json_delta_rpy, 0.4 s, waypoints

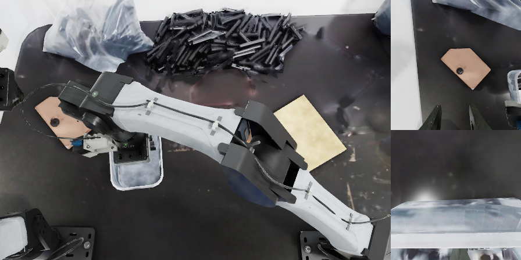R 195 131 27, 0 -1 -100, 99 13 0, 0. L 251 349 177, 32 0 -95, -1 -100 0, 34. Camera -31 -12 706, 38 3 -92, 2 -100 -2

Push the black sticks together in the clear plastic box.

{"right": {"position": {"x": -5.2, "y": 0.9, "z": -7.4}, "rotation": {"roll": -1.0, "pitch": -0.5, "yaw": 0.1}}, "left": {"position": {"x": -0.2, "y": -0.1, "z": -0.3}}}
